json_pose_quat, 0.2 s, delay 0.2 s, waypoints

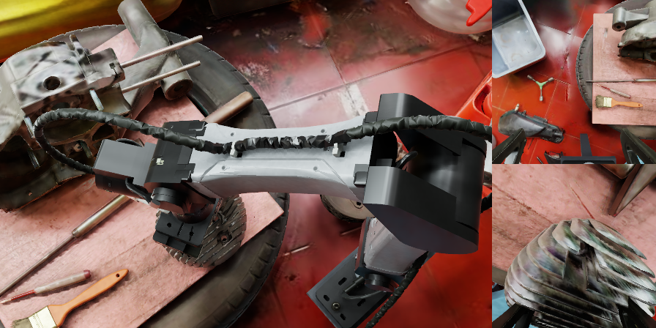R 224 -85 280, 2 1 -100, 48 -87 0, 79. L 272 296 522, 46 2 -89, -1 -100 -2, 93. Camera 36 -21 1026, 26 -22 -94, -64 -76 0
{"right": {"position": [0.224, -0.085, 0.280], "rotation": [0.001, -0.968, -0.250, -0.010], "gripper": 0.079}, "left": {"position": [0.272, 0.296, 0.522], "rotation": [0.010, -0.972, 0.008, -0.236], "gripper": 0.093}}

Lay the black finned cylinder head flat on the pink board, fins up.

{"right": {"position": [0.223, -0.087, 0.307], "rotation": [0.000, -0.969, -0.249, -0.012], "gripper": 0.083}}
